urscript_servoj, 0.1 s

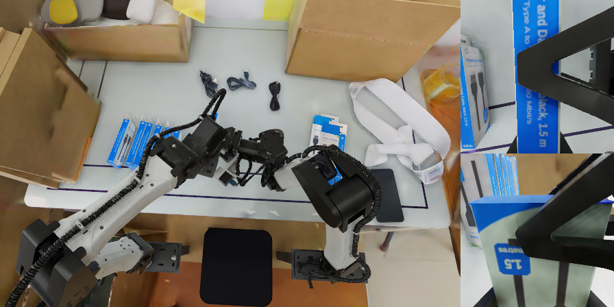R joints 34 121 44 75 -44 -90, 321 91 124, 21 98 -2, 2 2 100, 62. L joints -36 83 61 -52 -11 -20, 265 110 129, 34 -1 -94, -24 -97 -7, 22. Camera 45 20 817, 33 1 -94, 5 -100 0
servoj([0.5952, 2.1109, 0.7658, 1.3128, -0.7616, -1.5787]) # right
rq_move(87) # right
servoj([-0.6310, 1.4430, 1.0668, -0.9022, -0.1906, -0.3562]) # left
rq_move(195) # left

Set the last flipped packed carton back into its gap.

rq_move(94) # right
servoj([-0.6310, 1.4451, 1.0694, -0.9051, -0.1906, -0.3589]) # left
rq_move(201) # left
